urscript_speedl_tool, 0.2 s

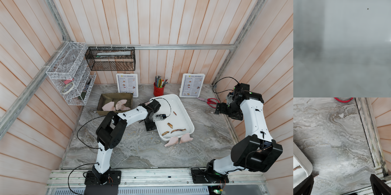R 463 680 409, 9 97 24, 94 0 -35, 94. L 21 847 443, 11 97 21, 19 19 -96, 93. Camera 879, -1 78 63, 100 1 0

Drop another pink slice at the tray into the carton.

speedl(in_tool([0.000, 0.000, 0.000, 0.00, 0.00, 0.00]), a=5) # right
rq_move(0) # right
speedl(in_tool([0.003, 0.004, 0.000, 0.00, 0.00, 0.00]), a=5) # left
rq_move(1) # left
